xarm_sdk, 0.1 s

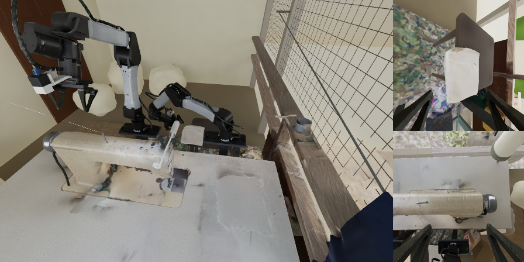R 277 -274 312, 46 0 -89, -1 -100 0, 93. L -292 -102 -164, -45 54 -71, -4 78 62, 93. Camera 693 194 603, -77 -12 -63, -16 99 0
right.set_servo_cartesian([277.3, -274.0, 311.8, -179.8, -27.6, -0.5])
right.set_gripper_position(850)
left.set_servo_cartesian([-291.8, -102.4, -163.9, 138.9, -19.1, -161.0])
left.set_gripper_position(850)

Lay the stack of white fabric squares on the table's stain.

left.set_servo_cartesian([-295.9, -87.7, -169.4, 134.2, -18.2, -159.5])
